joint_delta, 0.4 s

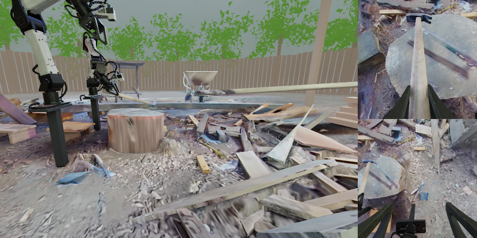R joints -14 77 99 -83 -5 -12, 278 -323 588, 48 -2 -88, -2 -100 2, 94. L joints -60 95 48 -27 -37 -51, 240 52 324, 63 11 -77, -1 -99 -15, 29. Camera 523 -1158 404, 12 97 -22, 99 -12 0

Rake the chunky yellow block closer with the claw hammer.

L389583539522327287471
